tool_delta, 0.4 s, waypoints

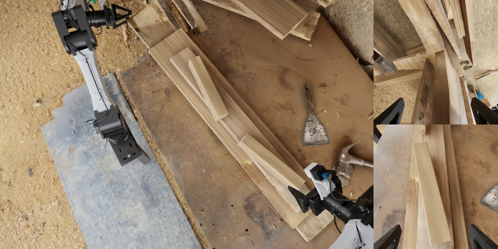R 340 844 46, -44 70 56, 81 3 59, 86. L -236 986 698, 95 21 24, 28 -90 -32, 88. Camera 1004, 0 97 25, 100 0 0

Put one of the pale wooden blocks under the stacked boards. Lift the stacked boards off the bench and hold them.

R498499501500500501499 L500505500495503495500
